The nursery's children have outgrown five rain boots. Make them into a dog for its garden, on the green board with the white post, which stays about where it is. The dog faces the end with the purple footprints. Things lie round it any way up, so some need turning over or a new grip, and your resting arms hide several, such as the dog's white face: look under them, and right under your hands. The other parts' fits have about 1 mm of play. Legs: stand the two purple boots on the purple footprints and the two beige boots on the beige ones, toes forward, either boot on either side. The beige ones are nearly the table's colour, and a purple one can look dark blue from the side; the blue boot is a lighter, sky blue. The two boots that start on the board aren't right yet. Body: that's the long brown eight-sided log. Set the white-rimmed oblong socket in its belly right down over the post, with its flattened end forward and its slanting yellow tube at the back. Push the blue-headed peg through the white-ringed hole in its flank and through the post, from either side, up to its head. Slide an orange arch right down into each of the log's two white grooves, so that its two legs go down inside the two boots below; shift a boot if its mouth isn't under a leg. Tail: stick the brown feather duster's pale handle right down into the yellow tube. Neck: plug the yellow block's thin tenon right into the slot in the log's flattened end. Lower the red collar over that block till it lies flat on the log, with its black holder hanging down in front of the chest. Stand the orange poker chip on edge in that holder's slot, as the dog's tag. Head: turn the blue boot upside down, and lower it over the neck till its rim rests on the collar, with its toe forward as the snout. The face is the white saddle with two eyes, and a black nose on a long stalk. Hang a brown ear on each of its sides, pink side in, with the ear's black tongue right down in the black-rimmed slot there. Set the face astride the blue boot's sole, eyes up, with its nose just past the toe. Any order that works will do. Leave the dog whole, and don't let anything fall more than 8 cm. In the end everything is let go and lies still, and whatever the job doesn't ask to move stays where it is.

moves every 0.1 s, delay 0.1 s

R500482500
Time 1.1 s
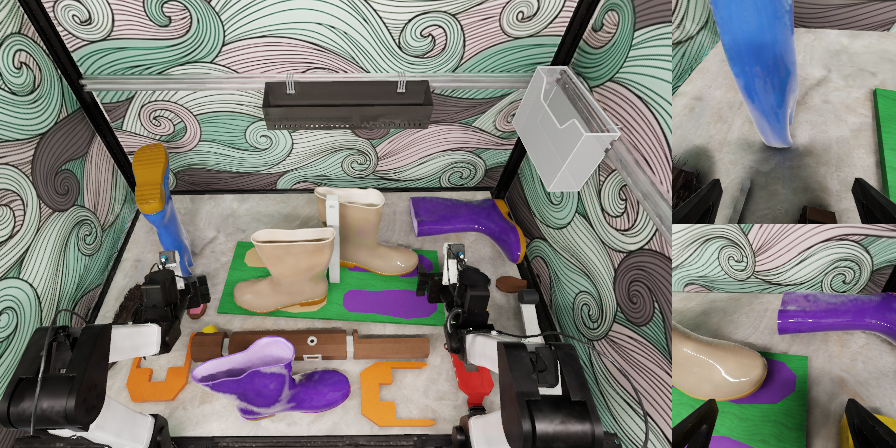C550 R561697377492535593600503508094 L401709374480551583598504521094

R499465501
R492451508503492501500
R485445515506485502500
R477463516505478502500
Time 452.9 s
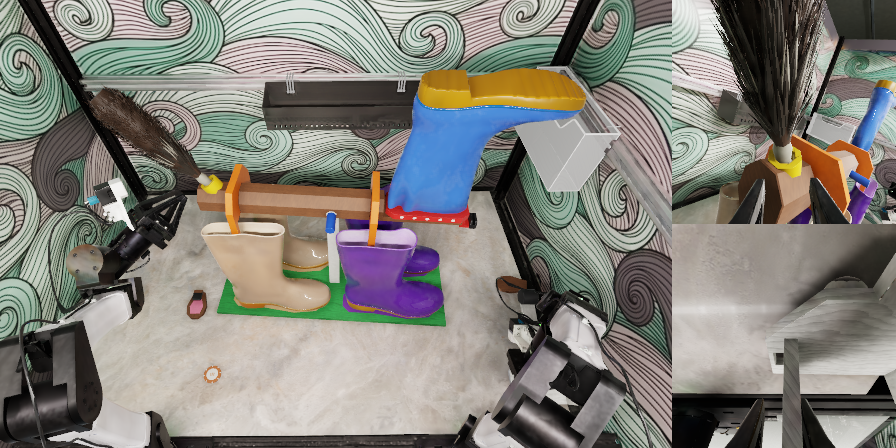C550 R597712308499598478600501499025 L425634377567466566556465425033

R505503503501500499492
R505502503
R504502503
R504502503
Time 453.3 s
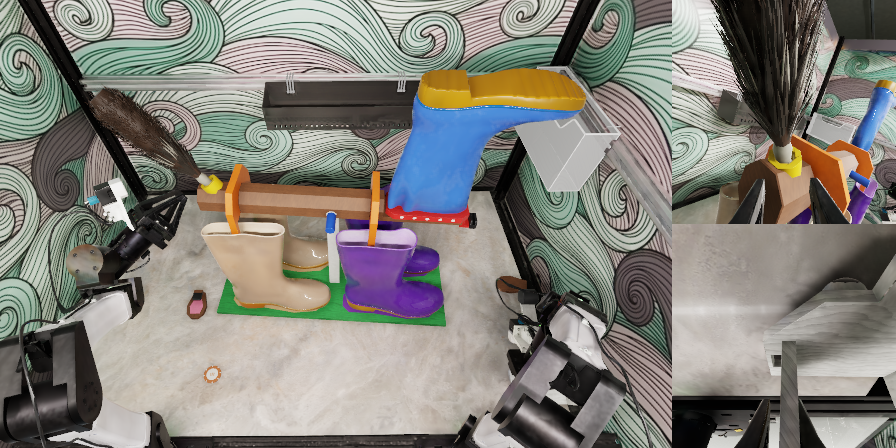C550 R597713308499598479600501499017 L425634377567466566556465425033

R503502503
R503501502501501499491
R502500502500501499491
R501500501500500499495
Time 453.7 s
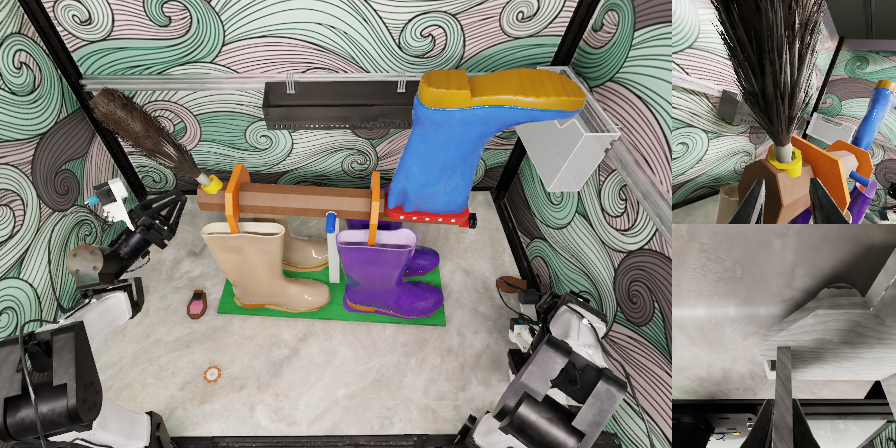C550 R598713309500598479600500499010 L425634377567466566556465425033

hold
hold
hold
R500500501500501500492
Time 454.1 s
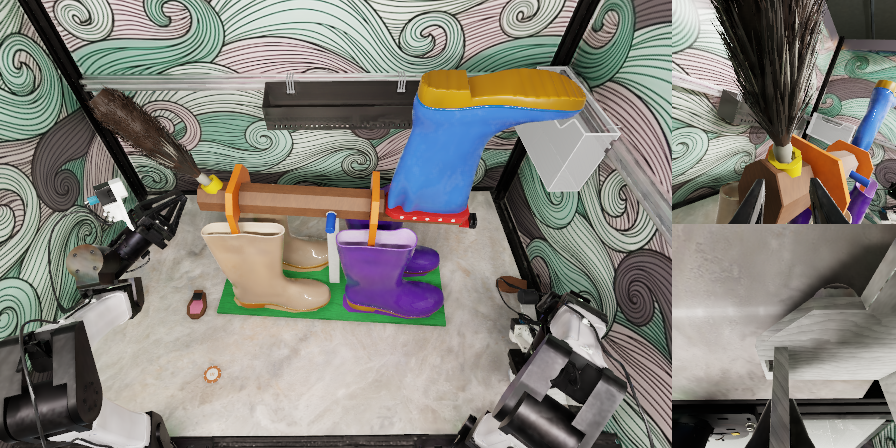C550 R598713309500598479600500499008 L425634377567466566556465425033

R500500500500501500492
R500500500500501500492
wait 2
R500487500
R500475500
R500463500
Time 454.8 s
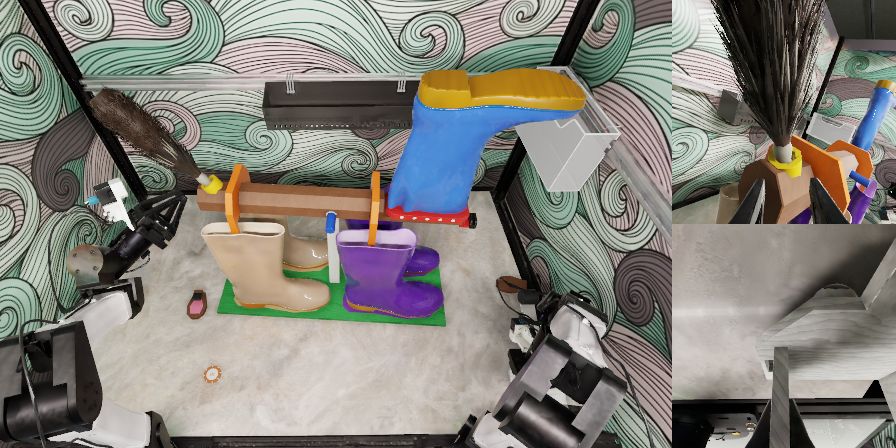C550 R598713309500598479600500499008 L425634377567466566556465425033

R499456500
R497467497
R495479494
R494489493
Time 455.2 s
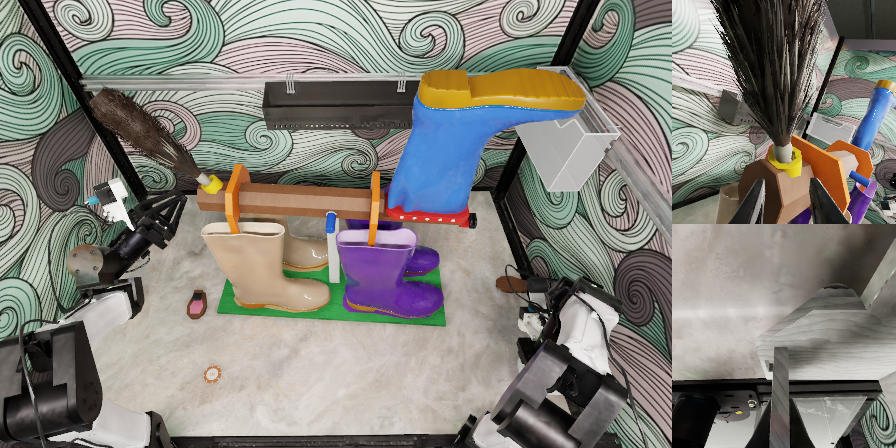C550 R599703310500598480600499498008 L425634377567466566556465425033

R495492495
R497492497
R499493499
R500494500
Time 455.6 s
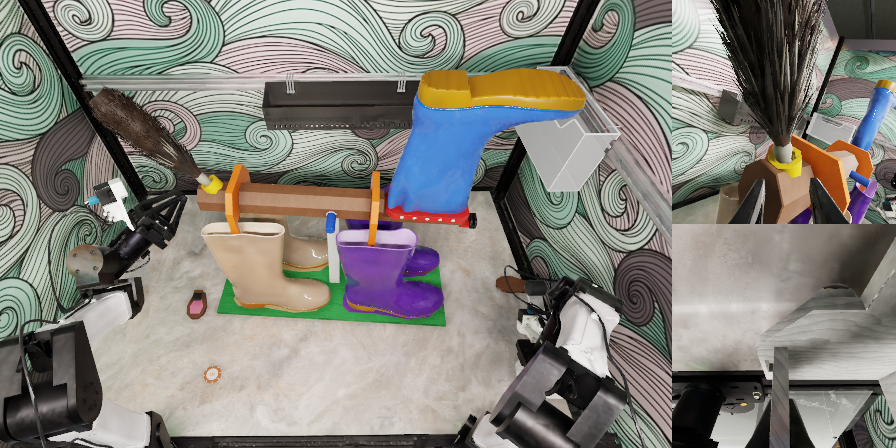C550 R598702309499598478600501498008 L425634377567466566556465425033

R501497501
hold
hold
hold
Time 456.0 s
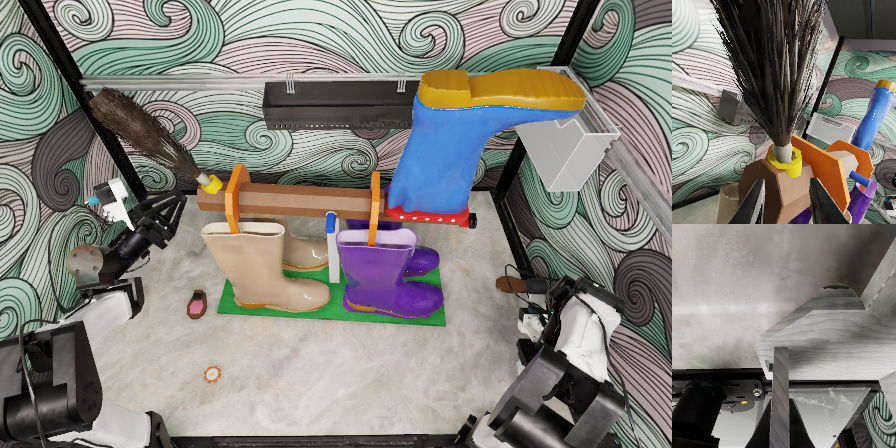C550 R598701309500598479600500498008 L425634377567466566556465425033

R490498504502496503492 L508494488502502501500
R479496507504493507492 L516488477503504501500
R477496507505492508492 L518488474504504501500
R472495507506491510492 L525494472502506501500
R468495507506490512492 L531502474499508501500
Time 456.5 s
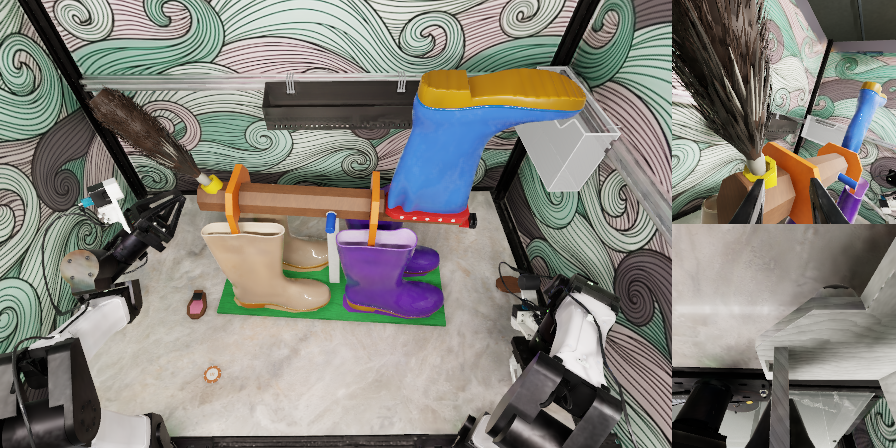C550 R594700310497598482600503502008 L428628370568462562555471422033

R464495508506488514492 L535505474498510501500
R470497506505490512492 L527506481497507501500
R470496505505490512492 L528508484497507503506
R468495504506490513492 L532511485496508504506
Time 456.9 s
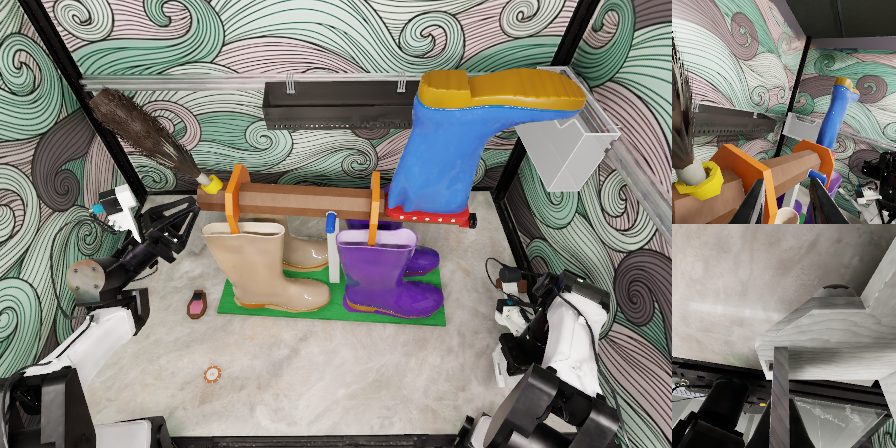C550 R586698312490599487599512511008 L438625362574461555548474416034

R463494505507488514492 L538512482497509504500
R469495503506490512492 L529513487497507503500
R469495502506490513492 L529516489496505504500
R468495501506490514492 L532519490495505505500
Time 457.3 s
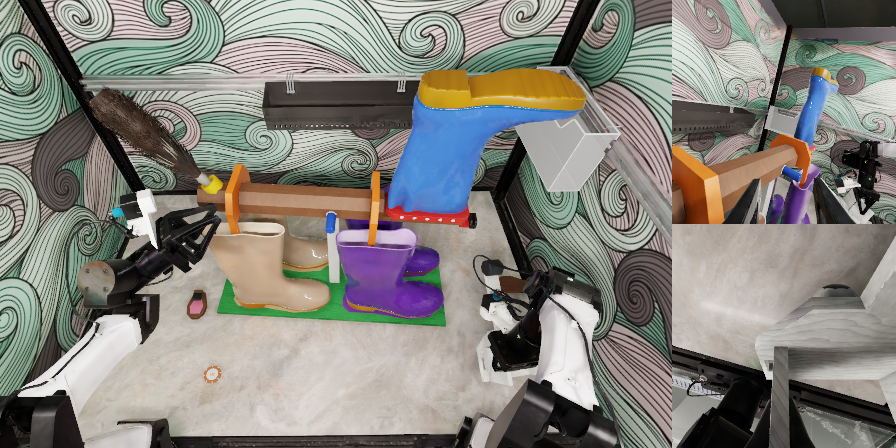C550 R578695314483598492596519521008 L449624356581463546540476412038

R464494502507489515492 L539521486495507507500
R469496501505490513492 L530519491495505506500
R469495500505491514492 L528521492495504507505
R468493499506490515492 L531522489495504507505
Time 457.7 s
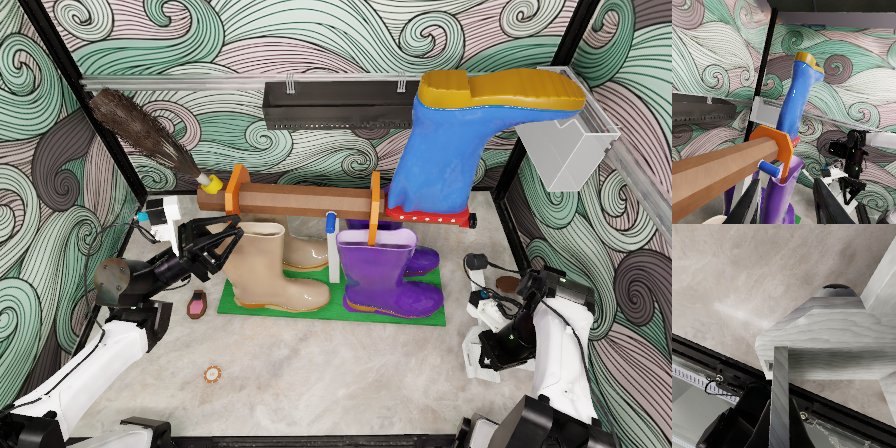C550 R571692315474597496592525530008 L460626350586468540534477409039

R465491499508489516492 L537520483495506508500
R470493498507491514492 L528517486496505507500
R470490497507491514492 L526518486496504508500
R469488497508491515492 L527517483497504509500
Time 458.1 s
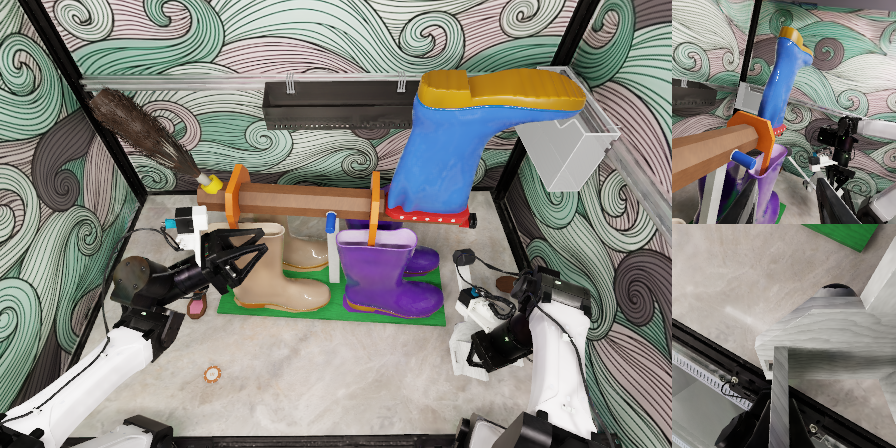C550 R564689315466594501587531538008 L470630345590474534528475407043

R466485496509490516492 L533515475497507510500
R472488497507491514492 L525511480499505508500
R473486499508491514492 L522511480499504508505
R473483502510491514492 L523514476498505509505
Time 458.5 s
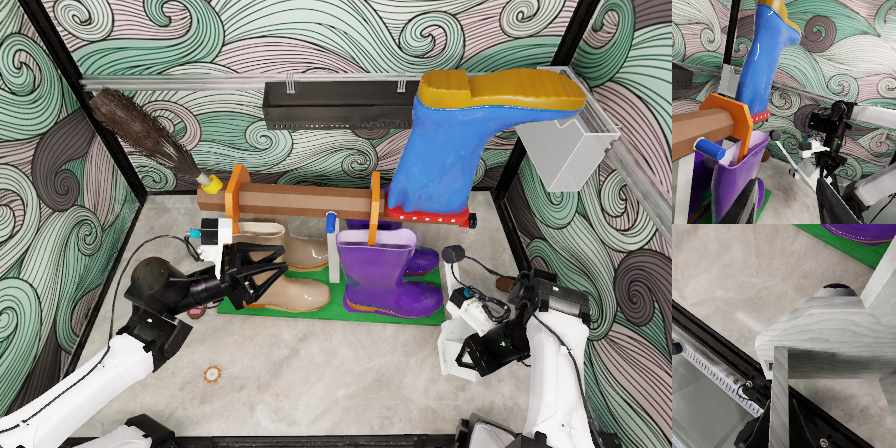C550 R558686313457590505581536546008 L479633337594482528523474406044

R471478503513491514492 L526513469498507509500
R476480504512492512492 L520509475499505508500
R474478506513491514492 L517511476499505508500
R470477508513488516492 L518513472498505509500
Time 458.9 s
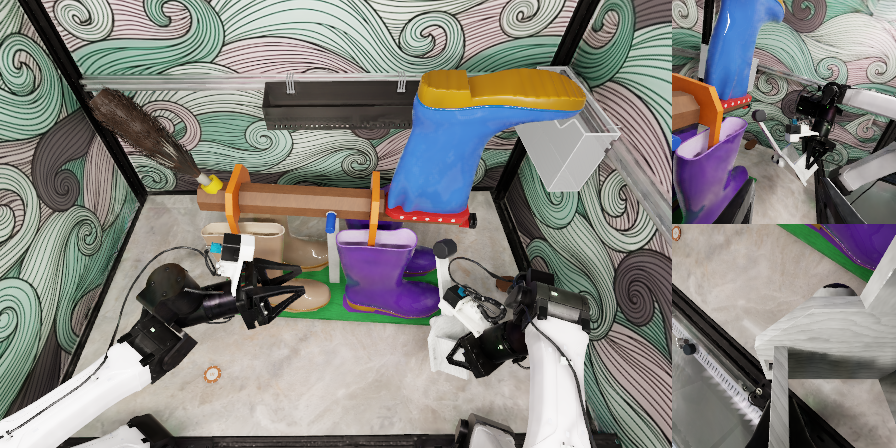C550 R552681313450586510575537555008 L486636328597489521518473405047

R470478508512488515492 L516512473498505508500
R465477509512486517492 L510507482500504506500
R460477511512484520492 L504504495501501504500
R454477513513482522492 L501502500
